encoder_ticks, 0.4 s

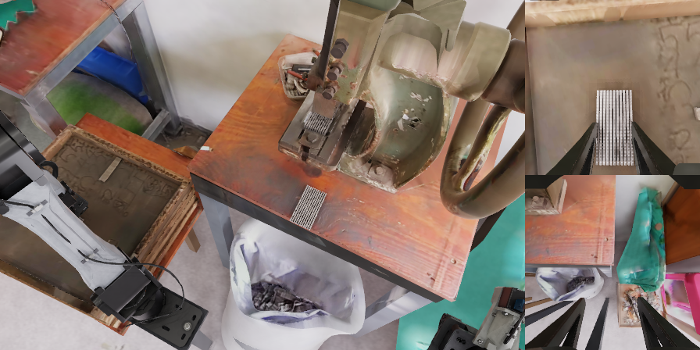R joints -37 38 25 -43 -23 -30, 190 -283 90, 64 0 -77, 0 -100 0, 71. L joints 74 117 34 20 -7 -10, 74 550 -101, 1 46 -89, 100 -7 -3, 45. Camera -19 -27 726, 43 22 -87, 45 -89 0
1625,2480,2330,1554,1791,1705,71,2889,3384,2437,2274,1972,1933,45

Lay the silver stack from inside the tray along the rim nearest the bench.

1624,2480,2330,1554,1791,1705,70,2865,3309,2369,2298,2096,2143,34
